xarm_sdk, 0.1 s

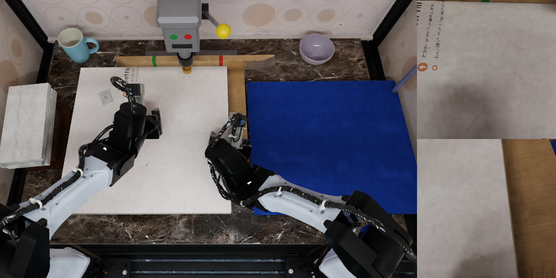R 342 -45 123, 83 15 -54, 0 -96 -27, 61. L 403 166 154, 81 -8 -59, -4 -100 8, 60. Camera -6 -15 942, 39 1 -92, 0 -100 -1
right.set_servo_cartesian([342.4, -44.6, 123.2, -153.7, -53.0, -21.7])
right.set_gripper_position(565)
left.set_servo_cartesian([403.0, 165.6, 154.0, 172.4, -53.8, 4.0])
left.set_gripper_position(555)

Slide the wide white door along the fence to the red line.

right.set_servo_cartesian([344.4, -22.2, 121.2, -153.4, -52.9, -22.6])
right.set_gripper_position(555)
left.set_servo_cartesian([403.1, 165.6, 154.1, 172.3, -53.9, 4.0])
left.set_gripper_position(548)
